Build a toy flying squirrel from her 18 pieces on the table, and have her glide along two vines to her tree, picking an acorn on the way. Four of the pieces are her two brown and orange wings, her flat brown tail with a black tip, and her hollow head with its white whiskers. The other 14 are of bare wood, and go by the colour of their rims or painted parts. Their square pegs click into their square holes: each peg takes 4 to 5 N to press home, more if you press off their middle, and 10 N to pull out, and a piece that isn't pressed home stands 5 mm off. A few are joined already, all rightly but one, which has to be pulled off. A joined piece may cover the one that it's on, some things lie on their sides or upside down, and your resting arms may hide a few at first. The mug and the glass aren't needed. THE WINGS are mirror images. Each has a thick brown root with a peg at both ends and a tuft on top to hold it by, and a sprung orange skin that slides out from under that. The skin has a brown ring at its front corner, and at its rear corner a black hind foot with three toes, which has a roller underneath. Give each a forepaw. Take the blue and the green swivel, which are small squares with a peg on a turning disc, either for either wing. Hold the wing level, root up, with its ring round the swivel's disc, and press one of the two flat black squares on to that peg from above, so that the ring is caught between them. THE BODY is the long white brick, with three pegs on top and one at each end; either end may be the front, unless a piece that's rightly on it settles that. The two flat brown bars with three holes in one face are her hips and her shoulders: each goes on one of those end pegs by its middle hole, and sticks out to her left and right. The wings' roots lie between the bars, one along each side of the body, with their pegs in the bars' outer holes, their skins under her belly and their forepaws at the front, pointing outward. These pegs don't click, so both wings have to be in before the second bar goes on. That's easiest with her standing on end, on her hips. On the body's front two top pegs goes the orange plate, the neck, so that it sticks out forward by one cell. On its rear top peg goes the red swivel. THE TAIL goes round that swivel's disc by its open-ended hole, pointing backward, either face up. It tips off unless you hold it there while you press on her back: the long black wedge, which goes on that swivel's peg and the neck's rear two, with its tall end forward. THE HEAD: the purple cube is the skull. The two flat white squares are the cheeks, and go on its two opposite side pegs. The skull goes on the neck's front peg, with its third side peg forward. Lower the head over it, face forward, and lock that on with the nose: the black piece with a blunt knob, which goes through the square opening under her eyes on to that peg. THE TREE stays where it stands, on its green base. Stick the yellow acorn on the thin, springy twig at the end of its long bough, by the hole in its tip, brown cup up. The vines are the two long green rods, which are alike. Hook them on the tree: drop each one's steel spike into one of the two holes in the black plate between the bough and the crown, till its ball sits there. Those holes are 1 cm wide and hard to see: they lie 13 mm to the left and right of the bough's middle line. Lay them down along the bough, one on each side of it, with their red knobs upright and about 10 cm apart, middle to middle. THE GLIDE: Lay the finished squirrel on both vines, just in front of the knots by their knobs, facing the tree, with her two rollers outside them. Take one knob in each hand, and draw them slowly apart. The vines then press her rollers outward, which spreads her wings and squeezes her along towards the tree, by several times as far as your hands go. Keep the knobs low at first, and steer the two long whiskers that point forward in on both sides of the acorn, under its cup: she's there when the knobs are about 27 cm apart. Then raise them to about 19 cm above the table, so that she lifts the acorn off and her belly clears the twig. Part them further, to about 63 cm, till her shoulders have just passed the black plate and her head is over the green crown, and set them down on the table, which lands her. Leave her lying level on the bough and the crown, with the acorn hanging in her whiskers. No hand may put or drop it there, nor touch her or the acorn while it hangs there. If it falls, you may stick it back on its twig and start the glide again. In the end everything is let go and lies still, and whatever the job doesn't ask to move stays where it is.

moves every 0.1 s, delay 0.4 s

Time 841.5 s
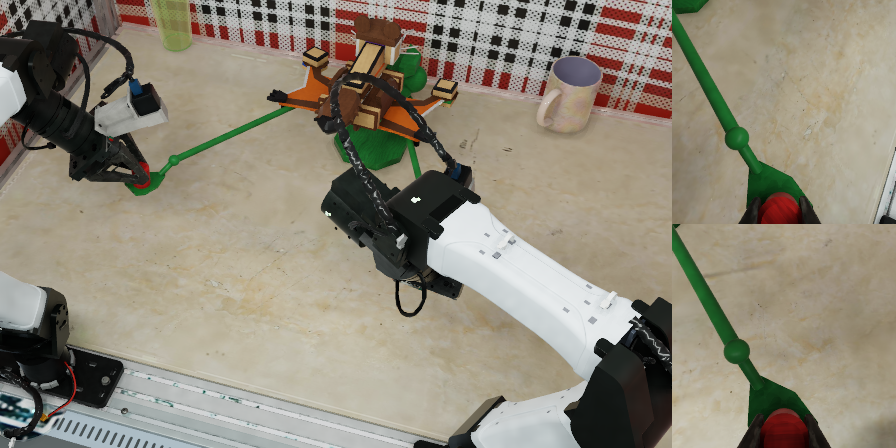C550 R535688396534578552588492453023 L436688431561579508521494402024

R501501498
R501501498
R501501498
R501501497
R501501498
R500501498
R500501498
R500501498
R502501498499501500500 L499500500
R503501498 L498500501500499500500
R505501498499503499500 L497500502500498500500
R506501498499503499500 L496501504500497500500
R509502499499505499500 L494501505500496500500
R512502499499506498500 L493502507500495500500
R514502499499507498500 L492502509501494500500
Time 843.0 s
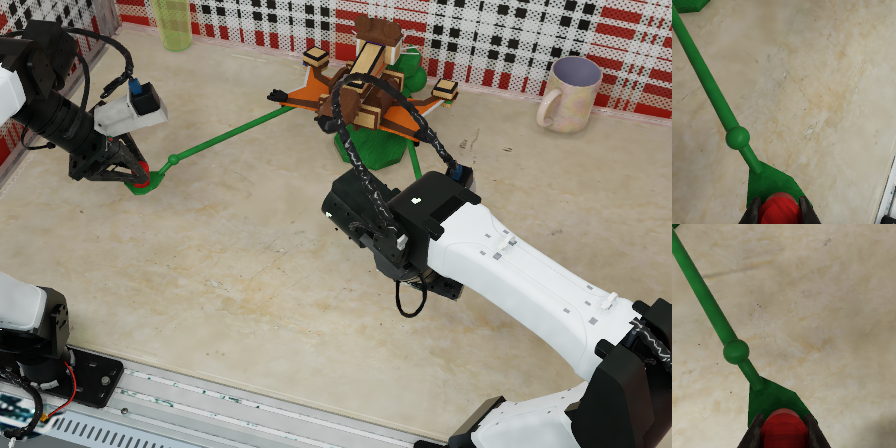C550 R535688396534578552588493453023 L436688432560579509522494403024

R515503499499507498500 L491503509501494501500
R516503500500508497500 L490504510500494501500
R517503500500508497500 L489504511500493501500
R516502500500508498500 L489505512500493501500
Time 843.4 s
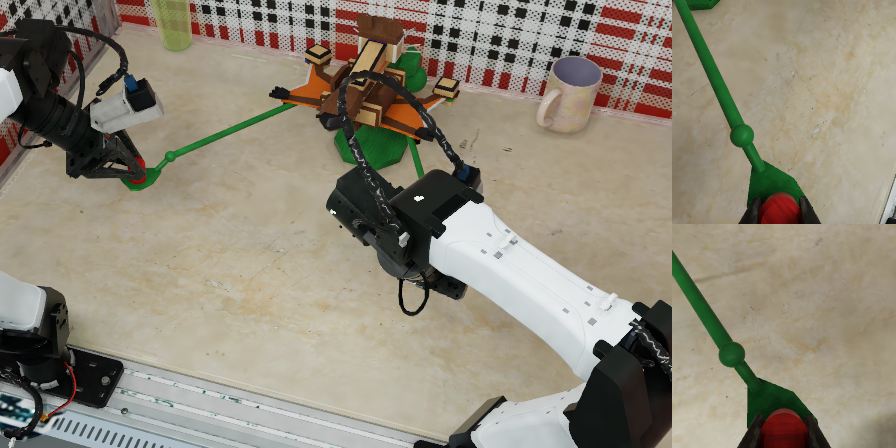C550 R537689396537578551585493449023 L434688434560579512526495404024

R517502500499508498500 L488506512500493501500
R516502501500508498500 L488507512499493501500
R516503501500508498500 L488508513499493502500
R515503501500508498500 L488508513498493502500
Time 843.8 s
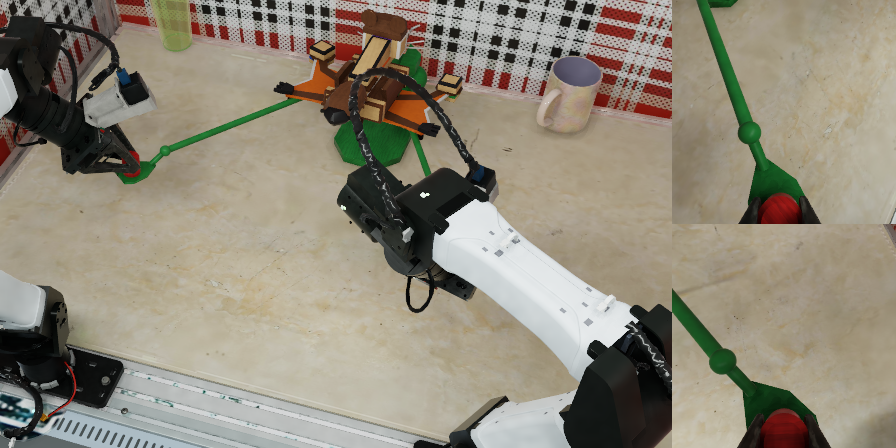C550 R542689396543577548581491442023 L431688437559579517532497405024

R515503502500509498500 L488508514498493502500
R515503502500508498500 L487509516499492502500
R516503503500509498500 L486508516499492502500
R515503504500508499500 L486509517499492502500
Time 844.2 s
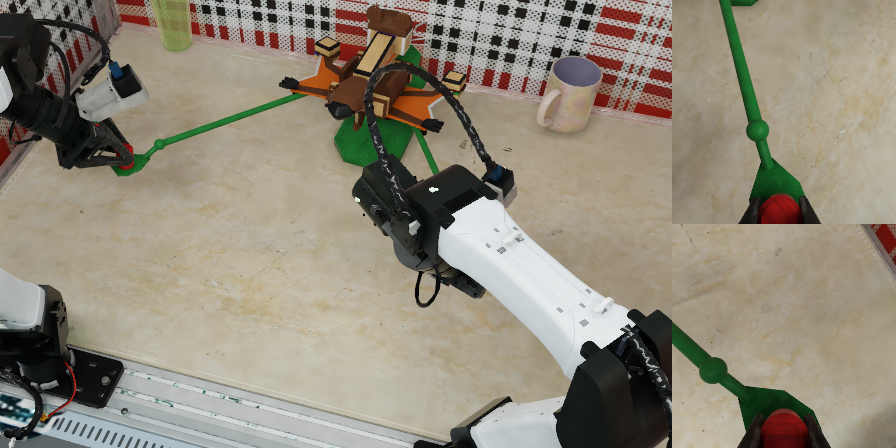C550 R547689396548576544575490435023 L429688440558578523538499407024

R515503505500508499500 L486509518499492503500
R514503505500508498500 L486508519499492503500
R514504506500507498500 L486508520500493503500
R515504506500507498500 L485509521500493503500
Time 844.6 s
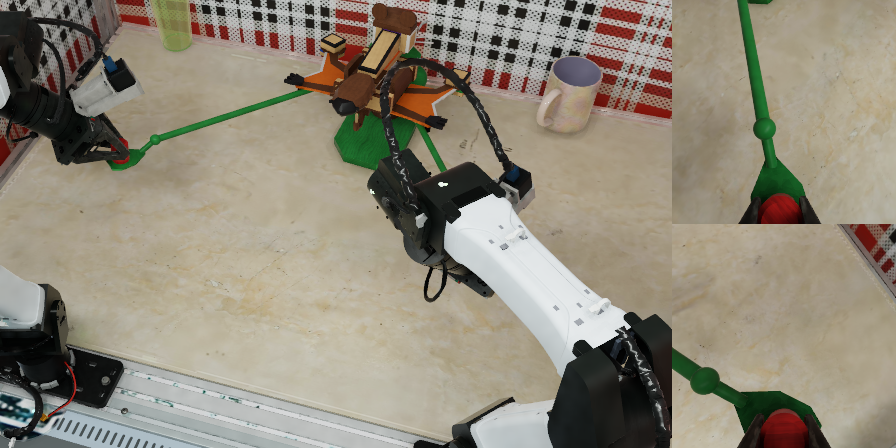C550 R552690397553575540568490428023 L426688443557578526543499410024

R515504506500507498500 L485509522501493503500
R515503507500506498500 L485508523501493503500
R514503507500506498500 L486507523501493504500
R510502506499504499500 L487507520501494504500
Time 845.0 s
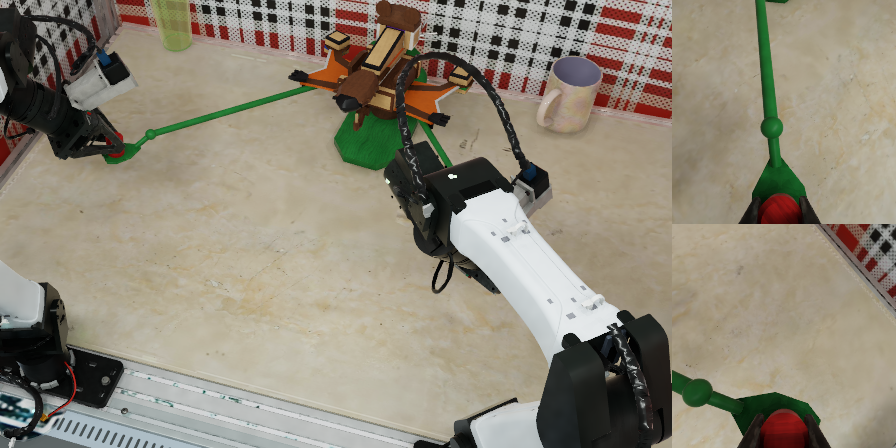C550 R557690398558574535561490422023 L424689447556578529548499412024

R508502505499503499500 L488507519502495504500
R507502505499503499500 L489507518502495503500
R507502505 L489507518502496503500
R507502505499502499500 L489506518501496503500
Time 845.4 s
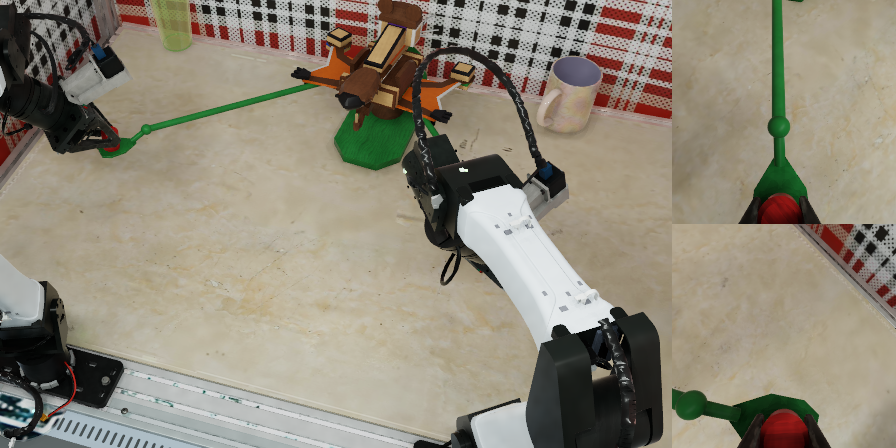C550 R562691399561573531555489417023 L421689451554578532552498415024

R507502505499502499500 L490506519502496503500
R506502505 L490506517502496503500
R505502505499501500500 L491506516502496503500
R502502504 L492506514502497503500
